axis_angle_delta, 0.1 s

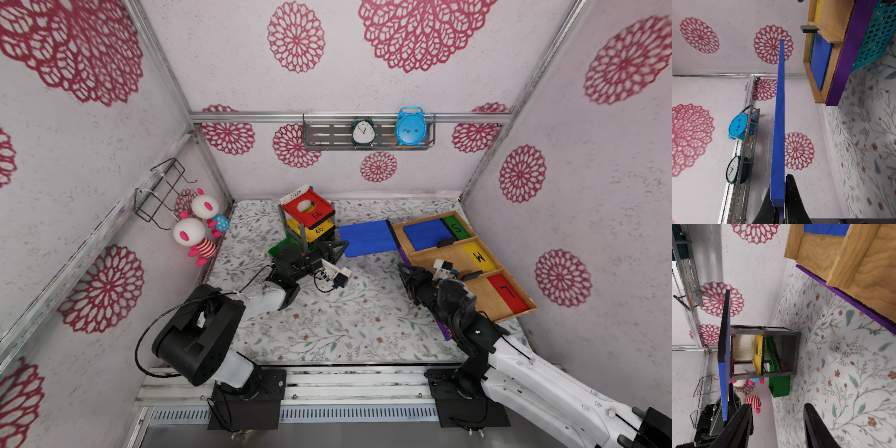R 267 -141 183, 85 44 -31, -18 -30 -94, 40. L 340 31 220, 53 -85 0, 0 0 -100, 6. Camera -61 61 800, 64 0 -77, -1 -100 0

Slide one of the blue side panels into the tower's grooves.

right position: 1.4 -0.2 3.4; rotation: 0.55 -0.56 -0.61 15.3; gripper: 4.0
left rotation: 0.28 0.32 -0.90 0.1; gripper: 0.0
